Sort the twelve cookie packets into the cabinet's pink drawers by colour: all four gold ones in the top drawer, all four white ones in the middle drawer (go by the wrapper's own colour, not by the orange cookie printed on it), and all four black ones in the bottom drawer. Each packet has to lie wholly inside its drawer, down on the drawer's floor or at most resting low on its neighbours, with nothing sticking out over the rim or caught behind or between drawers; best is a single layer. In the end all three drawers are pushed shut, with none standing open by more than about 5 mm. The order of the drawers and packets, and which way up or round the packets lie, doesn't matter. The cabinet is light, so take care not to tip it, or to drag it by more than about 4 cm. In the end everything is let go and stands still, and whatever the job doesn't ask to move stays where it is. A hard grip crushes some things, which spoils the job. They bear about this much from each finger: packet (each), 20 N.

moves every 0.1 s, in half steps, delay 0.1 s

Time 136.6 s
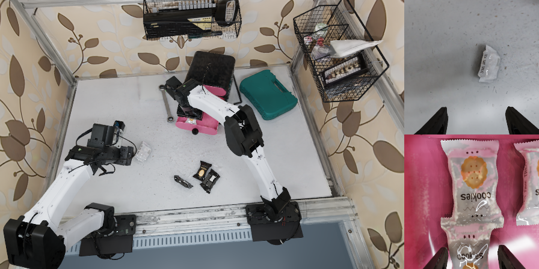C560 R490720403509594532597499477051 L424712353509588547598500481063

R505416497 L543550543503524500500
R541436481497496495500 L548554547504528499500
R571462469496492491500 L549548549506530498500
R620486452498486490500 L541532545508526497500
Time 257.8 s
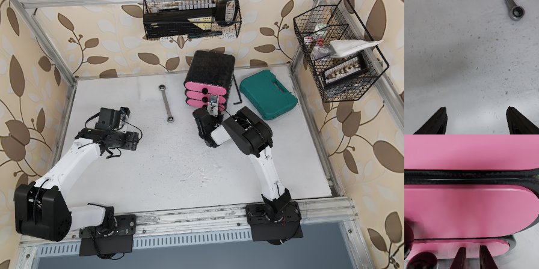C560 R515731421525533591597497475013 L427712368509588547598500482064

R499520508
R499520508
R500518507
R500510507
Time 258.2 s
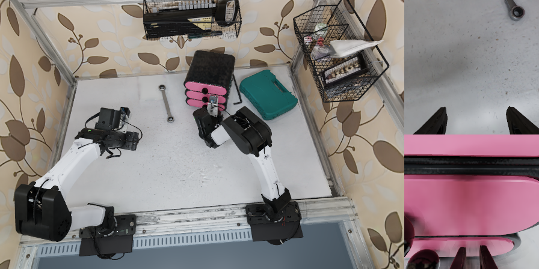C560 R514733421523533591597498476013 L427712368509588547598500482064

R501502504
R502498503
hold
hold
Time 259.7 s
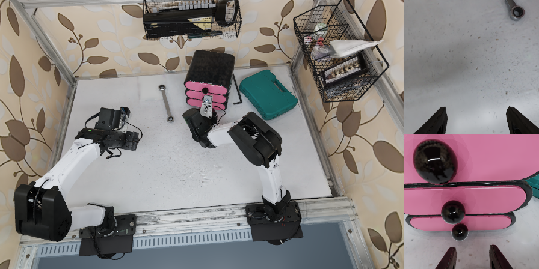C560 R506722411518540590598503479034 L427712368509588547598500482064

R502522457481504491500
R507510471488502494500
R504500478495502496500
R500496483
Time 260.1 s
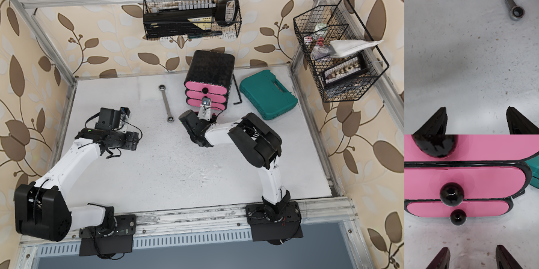C560 R505725407520548585597500477047 L427712368509588547598500482064

R500494483
R500492486
R500490490
R504488495
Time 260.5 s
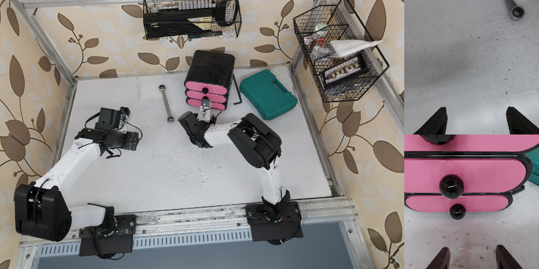C560 R505726405521549584597498477047 L427712368509588547598500482064

R504488499
R503492500
hold
hold
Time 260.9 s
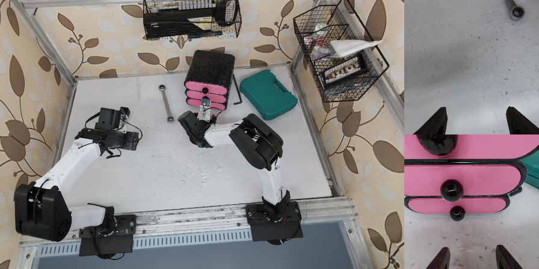C560 R505724405521548585597499477047 L427712368509588547598500482064

hold
hold
hold
hold
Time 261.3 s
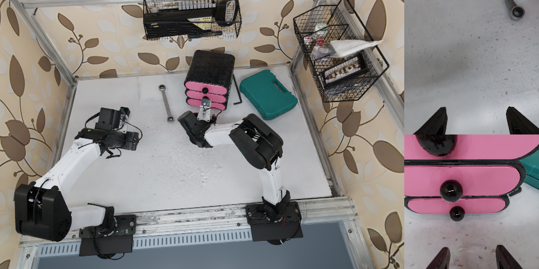C560 R505724405521548585597498476047 L427712368509588547598500482064

hold
hold
hold
hold
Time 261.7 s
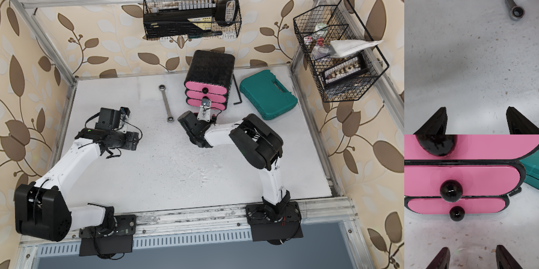C560 R505724405521548585597498476047 L427712368509588547598500482064

hold
hold
hold
hold
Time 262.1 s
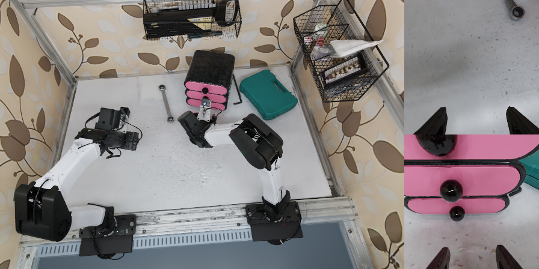C560 R505724405521548585597498476047 L427712368509588547598500482064

done
